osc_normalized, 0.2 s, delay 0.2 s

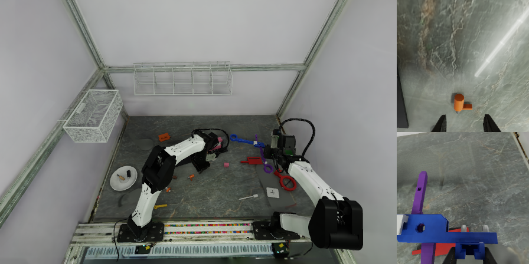R 354 -338 150, 70 -10 -71, -14 -99 0, 26. L 285 44 68, -8 8 -99, -87 -49 3, 38. Camera -114 58 871, 64 -2 -77, -2 -100 1

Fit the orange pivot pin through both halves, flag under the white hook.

[0.000, 0.000, 0.000, 0.000, 0.000, 0.000, 0.70, 0.008, 0.005, -0.010, 0.026, -0.007, -0.026, 0.17]
